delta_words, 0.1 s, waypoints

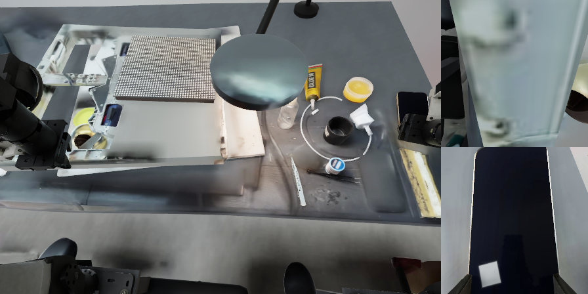R 476 530 324, 25 79 56, 95 -8 -31, 66. L -365 450 220, -9 100 3, -6 -3 100, 21. Camera 549, -5 88 48, 100 5 0

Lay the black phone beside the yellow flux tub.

R left 15 up 2 away 9 tipaway 2 ccw 4 tipleft 4 close 40 L right 0 tipaway 0 close 21
